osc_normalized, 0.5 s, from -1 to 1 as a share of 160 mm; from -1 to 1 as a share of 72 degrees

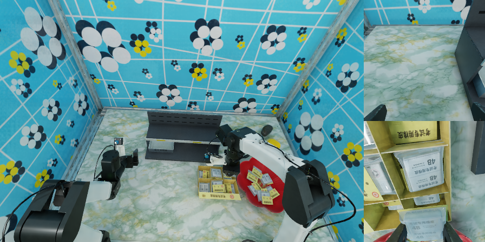R 310 -175 81, -1 -9 -100, 99 -17 0, 38. L 388 304 82, 92 2 -40, 3 -100 1, 93. Camera -51 45 797, 67 0 -74, 3 -100 3

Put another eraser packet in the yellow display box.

[-0.001, -0.003, -0.004, -0.005, 0.004, 0.001, 0.26, 0.000, 0.000, 0.000, 0.000, 0.000, 0.000, -1.00]
